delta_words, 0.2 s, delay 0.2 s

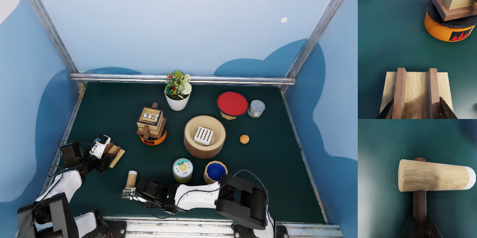R -141 882 235, -53 77 34, 8 -36 93, 15. L -300 837 383, 37 65 67, 87 1 -49, 50. Camera 901, 1 83 56, 100 -1 0

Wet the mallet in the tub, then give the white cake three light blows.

R right 0 close 15 L right 27 up 62 away 7 ccw 3 close 42
